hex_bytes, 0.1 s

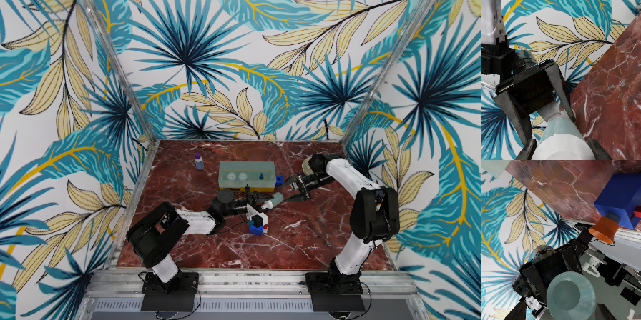R 175 694 384, -90 39 -21, 40 54 -74, 55. L 122 693 344, 99 2 15, 7 85 -52, 40. Camera 889, 1 78 62, 100 -1 0

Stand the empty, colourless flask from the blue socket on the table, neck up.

84C80A74D8058767EC6677E781784E7817AB79DAF1
